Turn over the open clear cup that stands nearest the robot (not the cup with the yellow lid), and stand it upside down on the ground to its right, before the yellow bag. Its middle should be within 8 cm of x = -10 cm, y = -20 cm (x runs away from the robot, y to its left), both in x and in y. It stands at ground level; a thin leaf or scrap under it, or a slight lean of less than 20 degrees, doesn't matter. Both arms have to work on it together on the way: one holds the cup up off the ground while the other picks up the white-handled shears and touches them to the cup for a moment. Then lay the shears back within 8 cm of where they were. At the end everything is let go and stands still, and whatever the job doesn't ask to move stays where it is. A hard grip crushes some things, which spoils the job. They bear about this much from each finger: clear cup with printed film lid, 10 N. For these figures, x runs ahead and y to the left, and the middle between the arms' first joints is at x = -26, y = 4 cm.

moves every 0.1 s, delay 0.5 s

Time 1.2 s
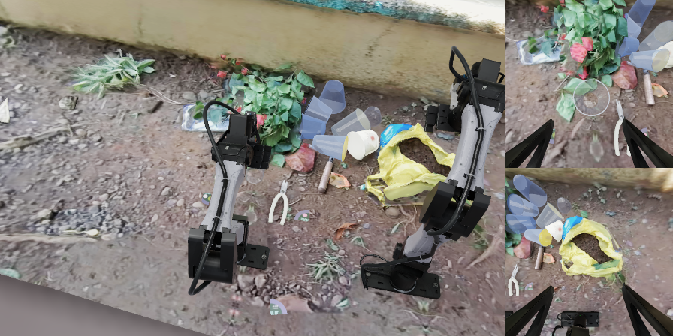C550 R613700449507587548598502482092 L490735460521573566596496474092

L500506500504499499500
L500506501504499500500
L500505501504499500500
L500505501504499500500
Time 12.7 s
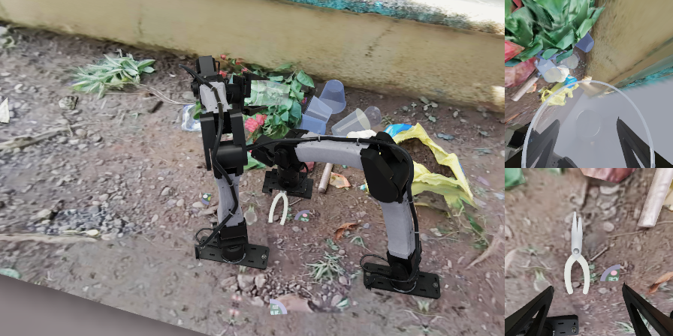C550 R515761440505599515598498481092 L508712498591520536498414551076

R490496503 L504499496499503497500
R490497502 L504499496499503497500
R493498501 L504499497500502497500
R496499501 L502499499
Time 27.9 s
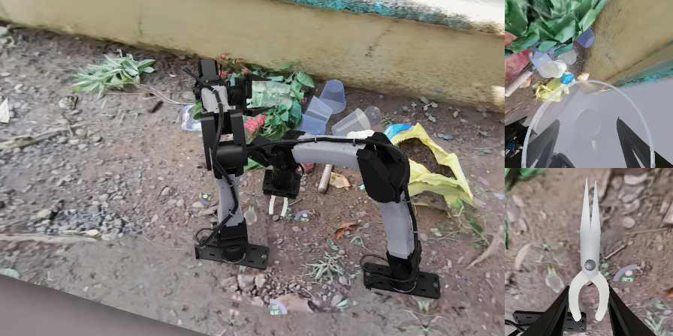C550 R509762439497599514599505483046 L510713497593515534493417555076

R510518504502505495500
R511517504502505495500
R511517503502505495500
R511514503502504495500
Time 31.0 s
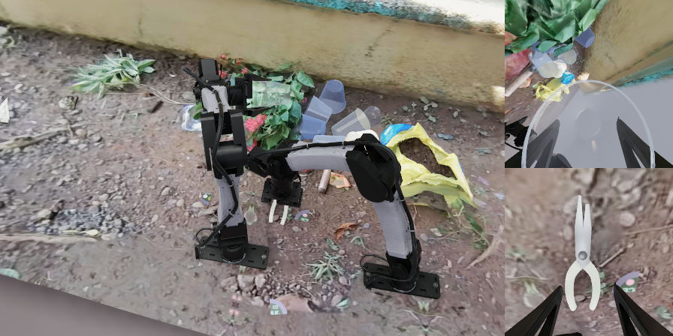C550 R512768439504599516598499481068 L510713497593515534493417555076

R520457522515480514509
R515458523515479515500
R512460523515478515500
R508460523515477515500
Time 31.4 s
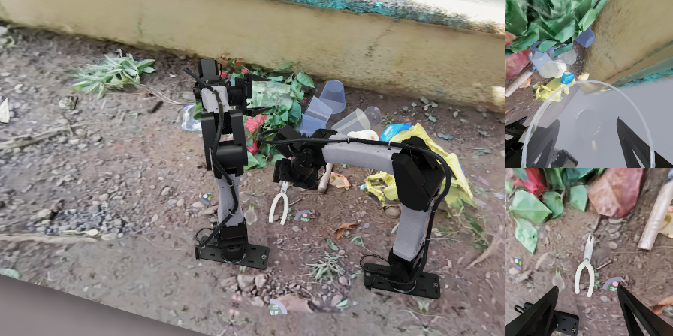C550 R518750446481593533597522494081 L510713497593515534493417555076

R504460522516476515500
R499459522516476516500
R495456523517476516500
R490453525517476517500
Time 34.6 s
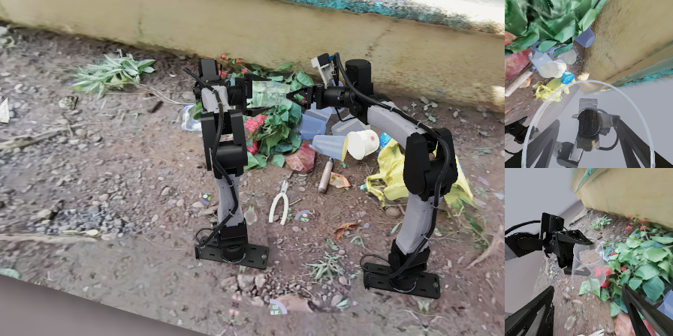C550 R520703487411525538545550574091 L510713497593515534493417555076

R479506510499498499495
R482505507
R483503504500499500495
R485502503500500500495
R484503504500501500495
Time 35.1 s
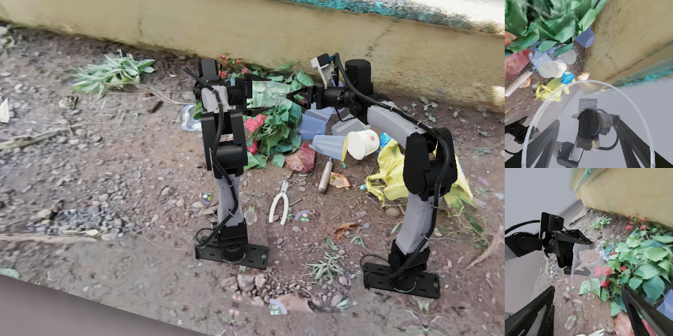C550 R520703487411526537545550573089 L510713497593515534493417555076

R484503504500501500495
R485503505500501500495
R486502506
R486502505
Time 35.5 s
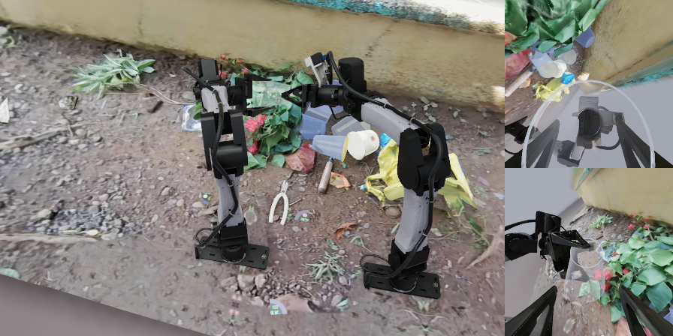C550 R516705490410526535544551574083 L510713497593515534493417555076

R488502504
R490501503501501500495
R493501502501501500495
R493500502501501500495
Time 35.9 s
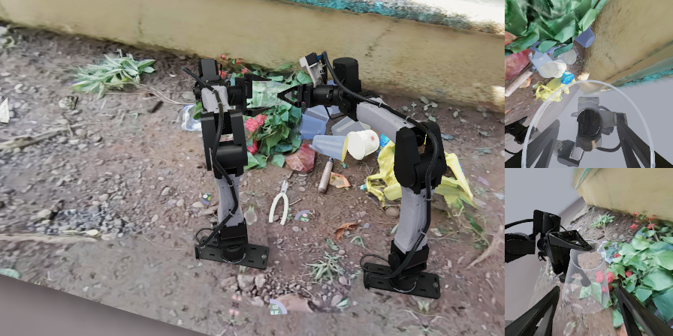C550 R513706491410526534543552574075 L510713497593515534493417555076

R494500501501501499495
R494500502501502499495
R496501502500502500495
R497502501500501500495
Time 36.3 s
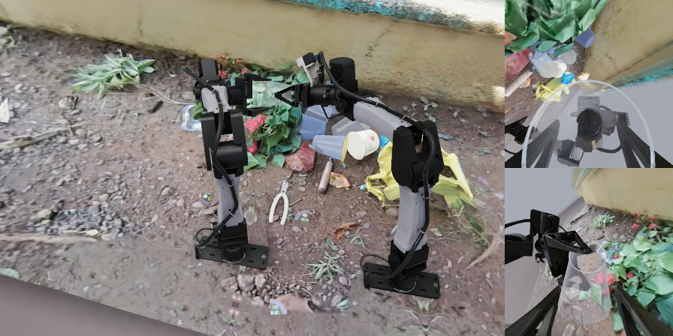C550 R511706492410527534543552574072 L510713497593515534493417555076

R497502501500501500495
R498502501500501499495
R499502501500501500509
R499502501
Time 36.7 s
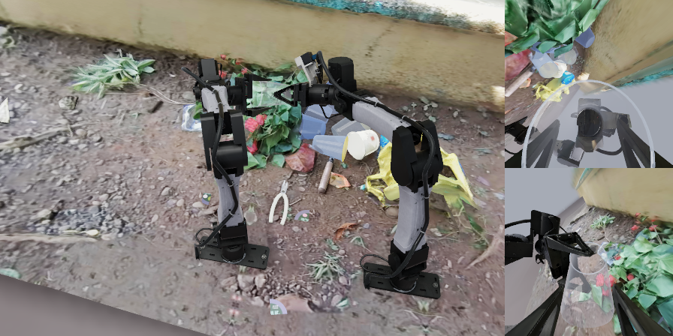C550 R510706492410526535544551574065 L510713497593515534493417555076

R499502501
L502499499
L502499499
L502499499
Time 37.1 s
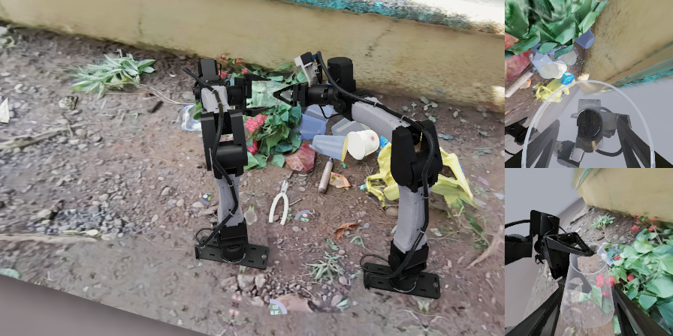C550 R509706492410526535544551574064 L510713497592516535493417555076

L502499499
R500502500 L502499499
L502499499
R501502500 L502499499
L502499499
R501502500 L502499499
L502499499
L502499499500501500517
L502499499500501500517
R502503498 L498500501500500501509
R502502497 L493501504
R502502496 L493500506502497502500
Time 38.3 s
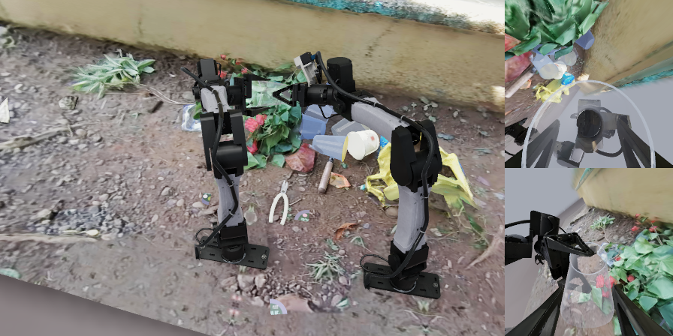C550 R509706492410526535544551574064 L510713498592516535493417555076

R502502497 L495499506502498502500
R502502497 L488497503
R501500497 L482495500
R512497491499498499500 L474494498502496502500
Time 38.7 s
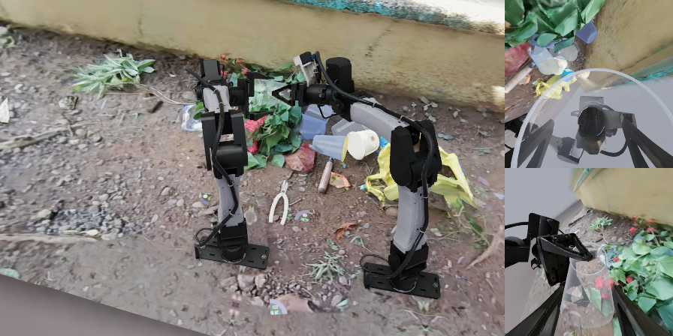C550 R509706493411526538546550574064 L512713495594515531494418557091

R523494485 L471494497504494501500
R534490479500499495500 L471492496504493501500
R540480473502499492500 L472489494503492500500
R539472471505498491500 L474485492504491501500
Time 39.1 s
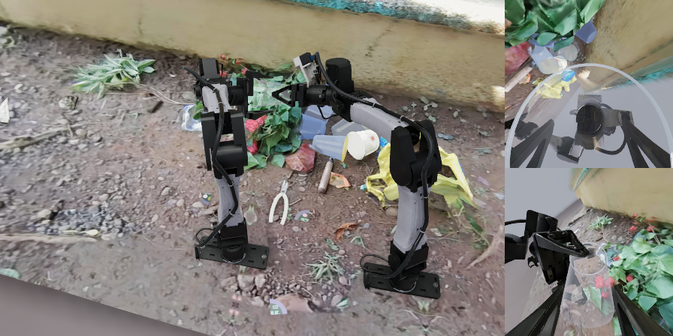C550 R509707493411526537545551573064 L511711495593515532494418557091

R526471480508498494500 L484486492504494500500
R526477481508498494500 L494491493502497500500
R529484478505498492500 L500498495
R536485475504498490500 L500501497
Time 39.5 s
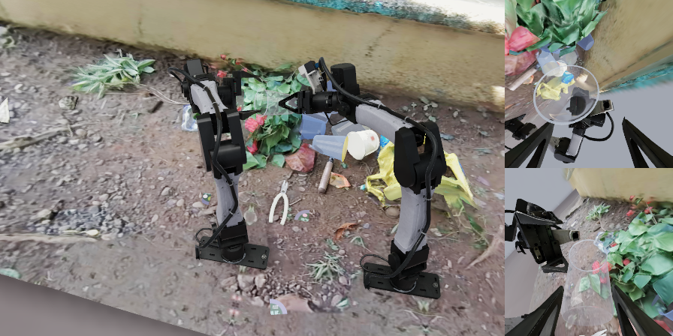C550 R515713488413536533549556567064 L501710494590517539490419558091

R527480482508498493500 L500501497
R526480483509498492500 L500501497
R529484479506498490500 L500501497
R535486477506499488500 L500502497
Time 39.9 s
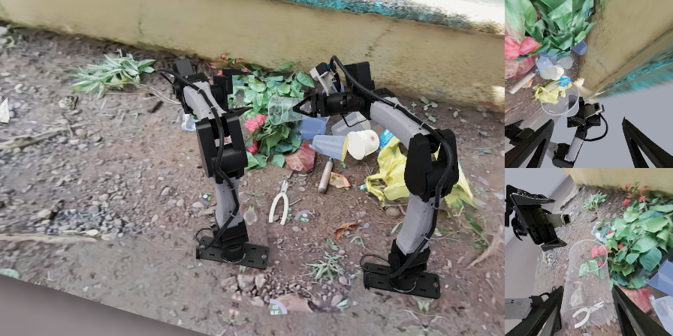C550 R525711480416546530553554566064 L496706493588516546488416553091

R527481487510499491500 L501502498
R527480487511499491500 L501502499
R530485482508499489500
R536488479506499487500
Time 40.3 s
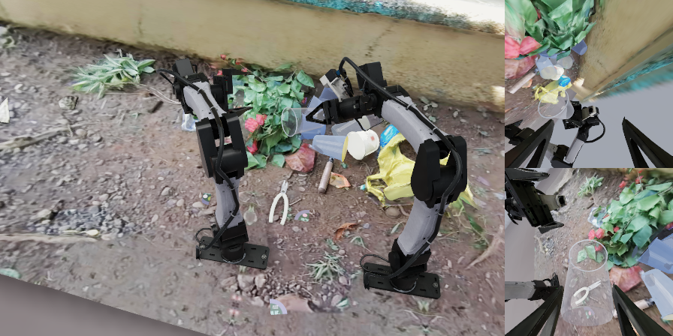C550 R534713471421556525557552563064 L496706493587516546488416553091

R528486487509499490500
R528488488509499490500
R530491482507499488500
R535495477505499486500
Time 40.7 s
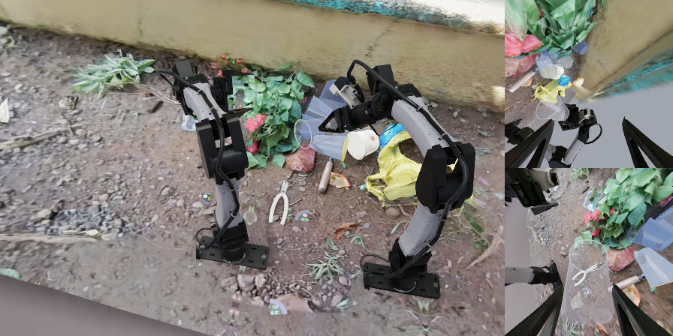C550 R543715463427565521561549562064 L496706492587516546487417554091

R528494484506498489500
R528499484505498488500
R531504479503498487500
R536506474502499485500
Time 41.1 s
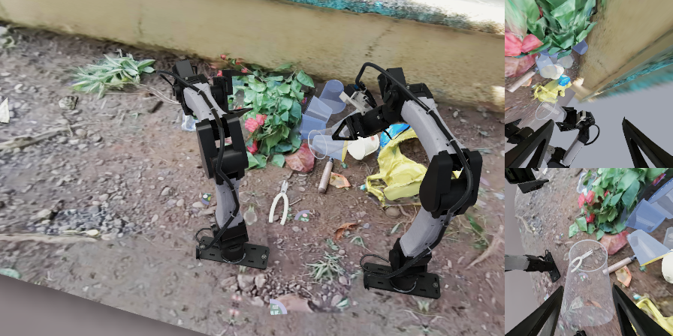C550 R552716456434573518566544561064 L496706492587516546487417554091

R528502481503499488500
R528505482503498488500
R530509478501498487500
R536512473500499485500
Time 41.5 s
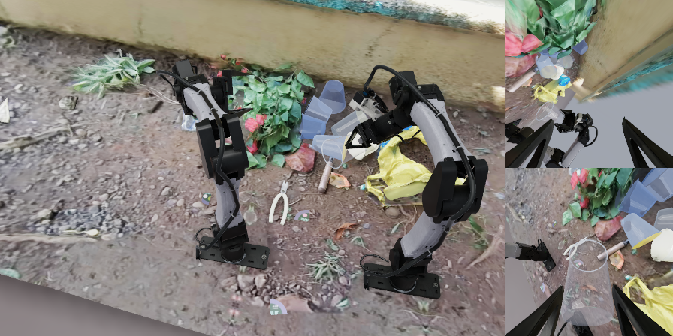C550 R560717449442580516570538561064 L496706492587516546487417554091

R528506480502498488500
R528508481501498487500
R530512478500498486500
R534515473499498484500
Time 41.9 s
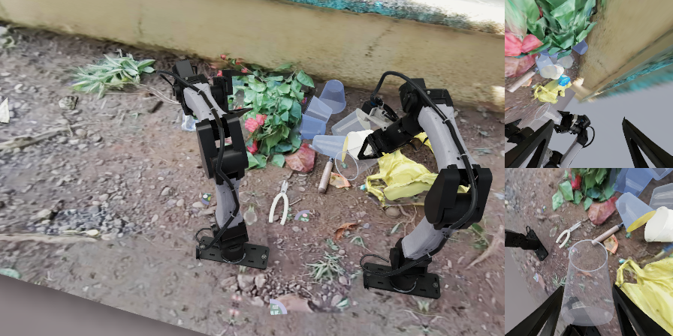C550 R568721442451586513573532560064 L496706492587516546487417554091

R527509479500498487500
R527511480500498487500
R529516479499498486500
R533521474498498484500
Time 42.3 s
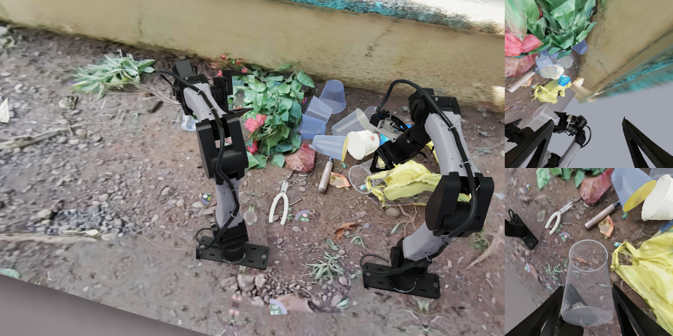C550 R577725435461591510576526559064 L496706492587516546487417554091

R526514481499498487500
R525516483499498486500
R526522483499498485500
R528526480498499484500
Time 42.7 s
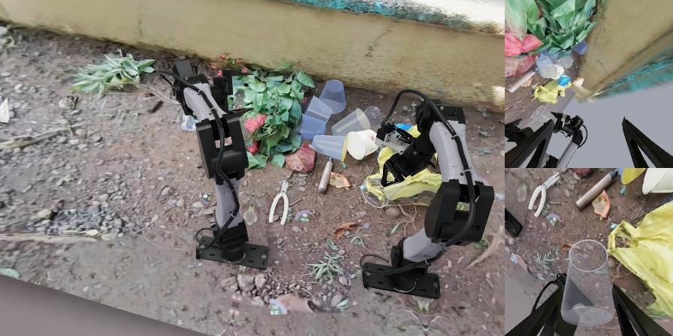C550 R585731427471596505578520559064 L496706492587516546487417554091

R524518484499499486500
R520516490500499489500
R516516495501499492500
R513517495501499494500
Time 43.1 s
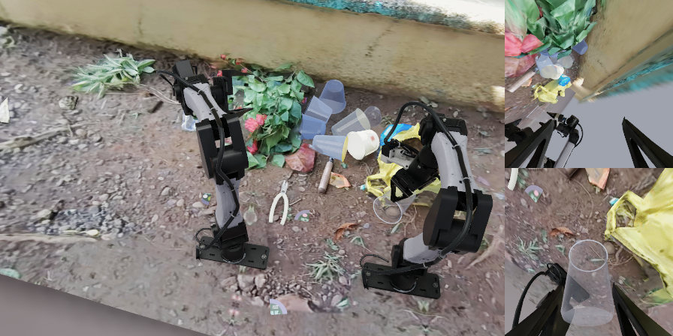C550 R591737421480598501579515559064 L496706492587516546487417554091

R511514495501499495500
R509510497502499495500
R508507498502499495500
R508506498502499495500
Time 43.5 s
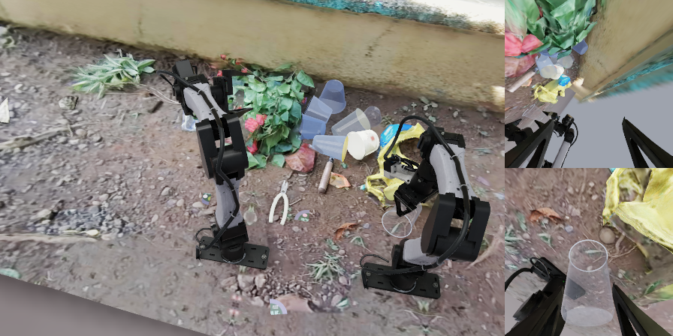C550 R597746415492600497580509559064 L496706492587516546487417554091

R508506499502500496500
R508505499502500496500
R508505499502500496500
R507503500502500496500
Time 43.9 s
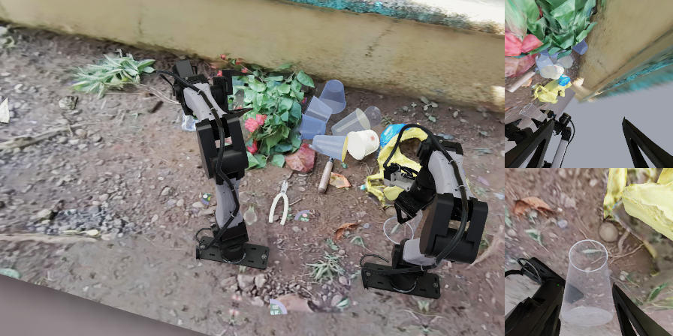C550 R598752413494600496580508559064 L496706492587516546487417554091

R507502499502500496500
R507501499501500496500
R507501499500500497500
R507501499500500497500
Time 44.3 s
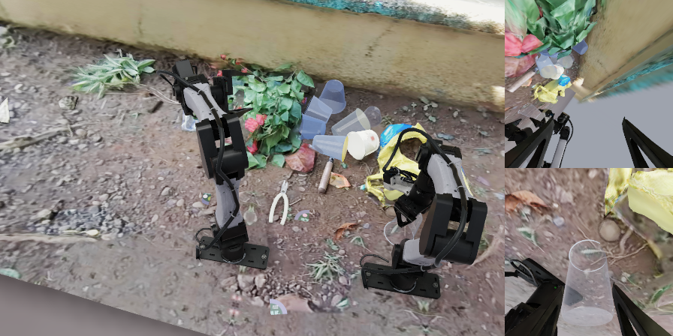C550 R599755413495600495580507559064 L496706492587516546487417554091

R506501499500500497500
R505501499500499497500
R504500499
R502500499
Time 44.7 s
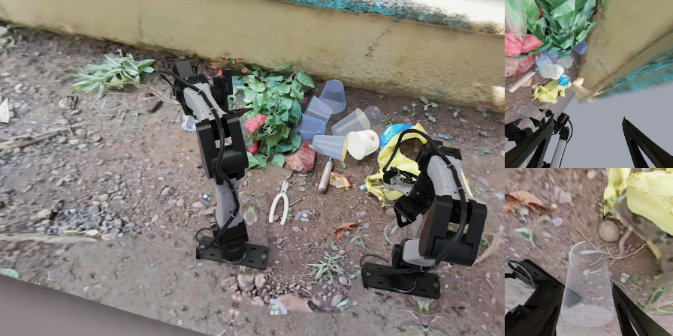C550 R599755413495600497580506559064 L496706492587516546487417554091

hold
hold
hold
hold
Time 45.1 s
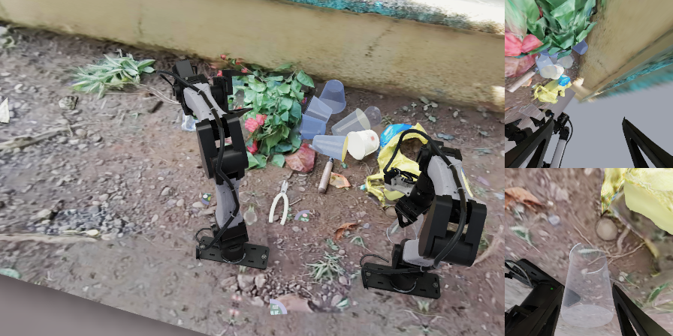C550 R600756413497600497580504560064 L496706492587516546487417554091

R499499501501500500528
R499499501501500500528
R499499501501500500514
R499499502
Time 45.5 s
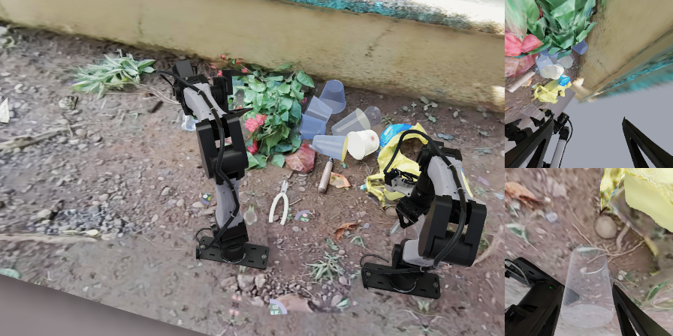C550 R601756412499600496580503560064 L496706492587516546487417554091

hold
hold
R500484501
R500469501
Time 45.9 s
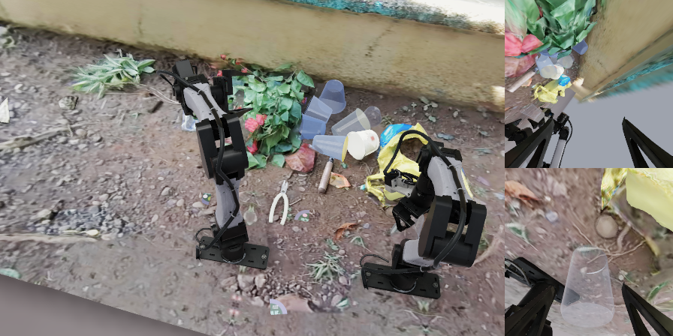C550 R601756412499600496580503560091 L496706492587516546487417554091

R501448505
R502436509504501499500
R502454509504501499500
R502478508503501500500
R501494503
R500496502
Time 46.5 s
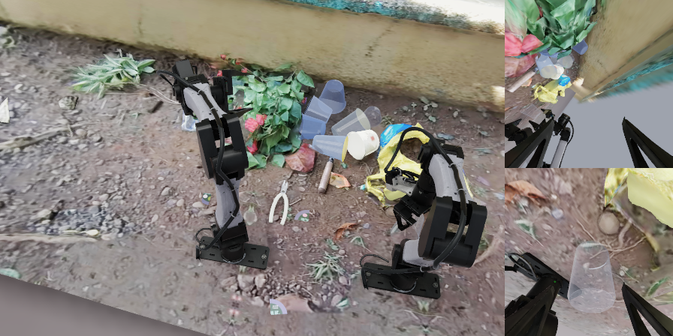C550 R601751411498600494580505560091 L496706492587516546487417554091

R500496502
R500496503
R500497503
R500498502
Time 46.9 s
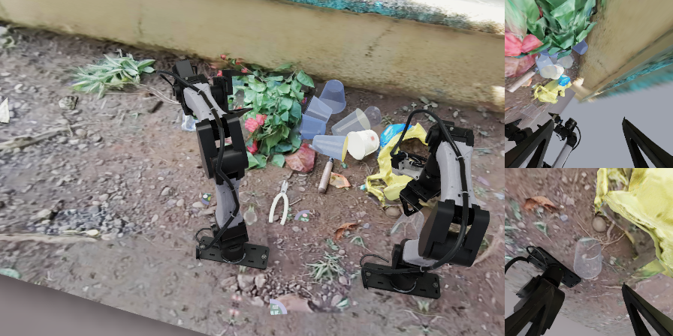C550 R601738413499600498580502560091 L496706492587516546487417554091

hold
hold
hold
hold
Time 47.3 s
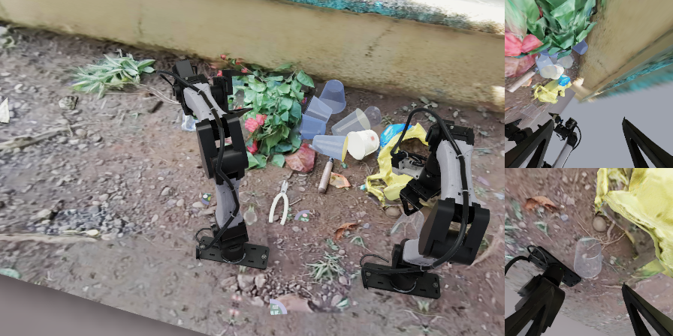C550 R601737413499600497580502560091 L496706492587516546487417554091

hold
hold
hold
hold
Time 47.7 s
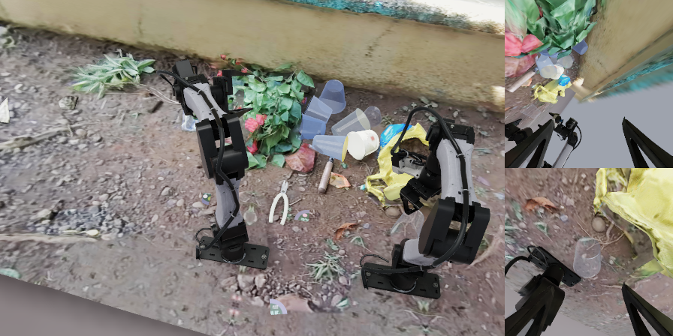C550 R601737413499600498580502560091 L496706492587516546487417554091

hold
hold
hold
hold
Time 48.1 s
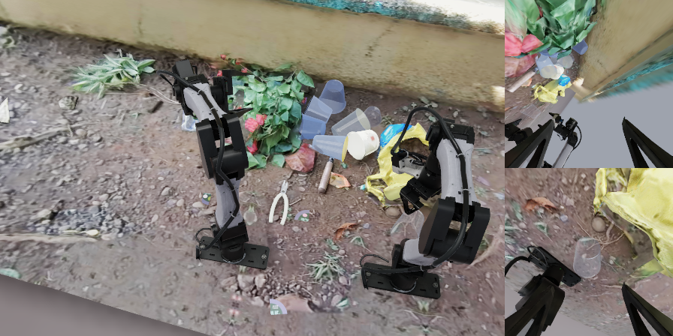C550 R601737413499600498580502560091 L496706492587516546487417554091

hold
hold
hold
hold
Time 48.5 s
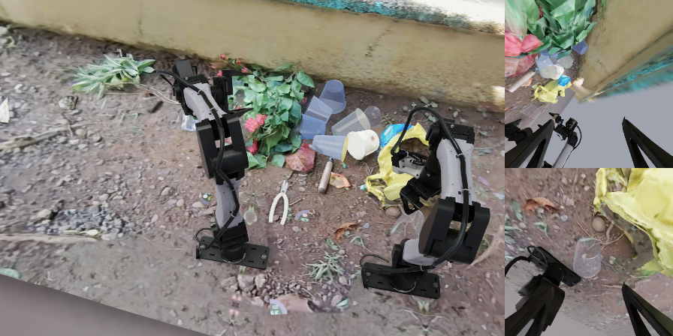C550 R601737413499600498580502560091 L496706492587516546487417554091

done
